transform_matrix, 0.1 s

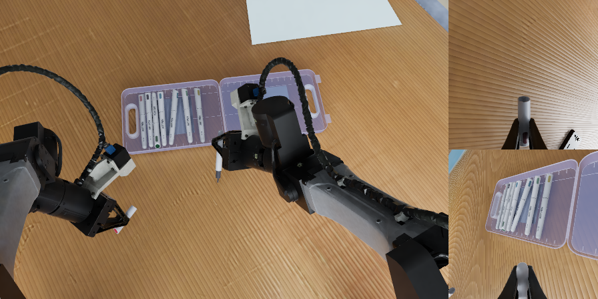R 394 -1 86, 51 59 -62, 23 -79 -56, 10. L 268 187 77, -10 -52 -85, -59 -66 47, 12. Camera 76 22 798, 39 -4 -92, -10 -99 0
right matrix: 0.827 0.233 0.512 0.394 -0.142 -0.794 0.591 -0.001 0.544 -0.561 -0.624 0.086; gripper: 0.010
left matrix: 0.800 -0.592 -0.097 0.268 -0.548 -0.656 -0.519 0.187 0.244 0.468 -0.849 0.077; gripper: 0.012

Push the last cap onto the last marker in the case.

right matrix: 0.870 0.002 0.493 0.400 -0.319 -0.760 0.567 -0.004 0.376 -0.650 -0.660 0.075; gripper: 0.000
left matrix: 0.834 -0.524 -0.170 0.263 -0.504 -0.598 -0.623 0.147 0.225 0.606 -0.763 0.080; gripper: 0.000
